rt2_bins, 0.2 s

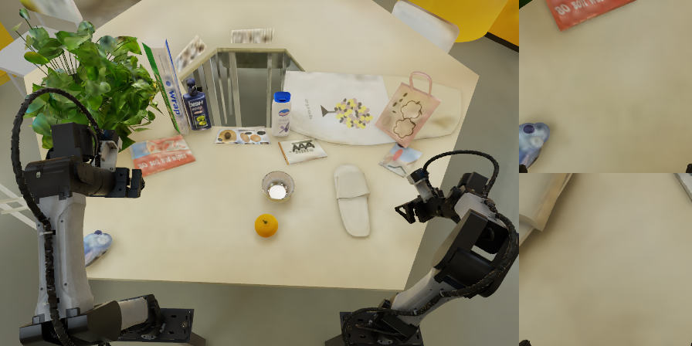R 352 -449 66, 50 30 -81, 47 -88 -3, 92. L 270 352 308, 46 0 -89, -1 -100 0, 93. Camera -100 10 945, 54 2 -84, 2 -100 -1

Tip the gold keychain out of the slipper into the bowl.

0 117 147 130 122 134 115 1 128 128 128 128 128 128 0
